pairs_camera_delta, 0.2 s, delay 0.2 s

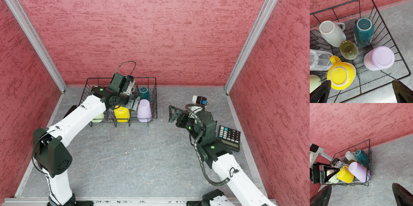R 108 30 748, -36 -54 76, 82 20 53, 98. L -129 -14 862, 19 3 98, 95 26 -19, 94. Camera 879, 1 -63 -78

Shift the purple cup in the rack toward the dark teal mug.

R: position x=+0 y=+0 z=+0 grip=+1 | L: position x=-52 y=-4 z=-40 rotation rx=+6.4 ry=+3.4 rz=-0.5 grip=+1
